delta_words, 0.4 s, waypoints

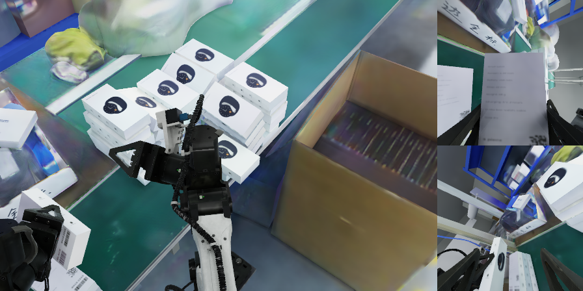R -183 635 483, -91 13 39, 31 83 46, 93. L -329 693 357, -6 53 84, 34 -78 52, 79. Camera 912, 0 78 63, 100 1 0

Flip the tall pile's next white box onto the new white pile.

R right 40 down 21 away 27 tipaway 11 cw 5 tipright 15 open 1 L left 11 down 26 near 31 tipnear 19 ccw 2 tipleft 16 close 11
